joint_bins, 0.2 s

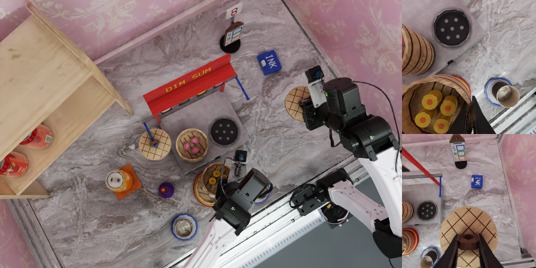R joints -5 60 70 -66 1 1, 253 -330 262, 56 -7 -83, -12 -99 0, 30. L joints -69 103 77 -42 -12 -28, 179 -70 116, 34 -27 -90, -63 -78 0, 7. Camera 186 39 1144, 15 -9 -98, -51 -86 0

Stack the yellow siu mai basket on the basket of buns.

128 128 128 128 128 128 43 127 126 116 137 124 120 0
